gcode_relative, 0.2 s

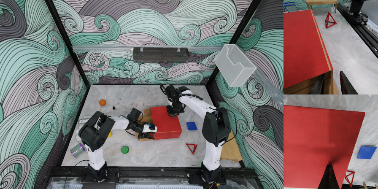R 338 -140 122, 2 0 -100, 17 -99 0, 0. L 220 0 64, -20 -83 -53, -97 23 0, 30. Camera -122 68 884, 65 1 -76, 1 -100 0

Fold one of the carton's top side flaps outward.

T1 G91 G1 X-0.2 Y-0.3 Z0.7
T2 G91 G1 X0.0 Y0.0 Z0.0 A0.0 B0.0 C0.0 S29.7
